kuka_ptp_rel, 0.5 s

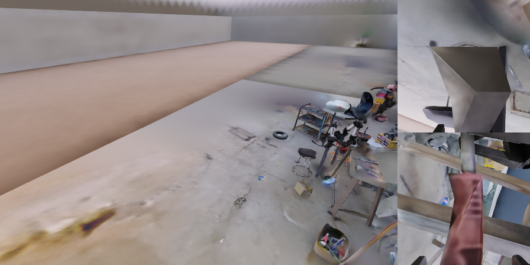R joints 113 148 74 -47 62 24, 23 18 602, 91 13 -40, 36 22 90, 70. L joints -41 127 31 0 30 -105, 91 121 551, -39 -32 -86, 87 -44 -23, 29. Camera 933 -3725 2513, -70 52 -49, 59 80 0

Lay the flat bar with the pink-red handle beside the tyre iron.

R: PTP_REL {A1 -2.21, A2 -0.32, A3 -2.42, A4 6.85, A5 1.24, A6 -5.38}
R: GRIP(70.1)
L: PTP_REL {A1 0.00, A2 0.19, A3 0.00, A4 0.00, A5 0.00, A6 0.00}
L: GRIP(0.4)
